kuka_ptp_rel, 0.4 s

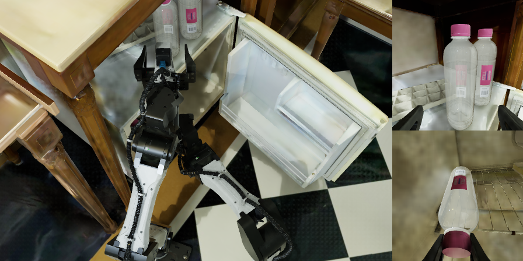R joints 54 101 79 10 -27 2, 254 314 293, 14 97 -19, 98 -17 -13, 30. L joints 3 68 97 -22 -18 3, 338 237 563, 93 35 12, 36 -93 -1, 89. Camera -199 -26 1325, 43 15 -89, 33 -94 0

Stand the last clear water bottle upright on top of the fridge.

R: PTP_REL {A1 -7.14, A2 -9.27, A3 -10.47, A4 5.43, A5 -11.52, A6 29.07}
R: GRIP(0.0)
L: GRIP(90.3)
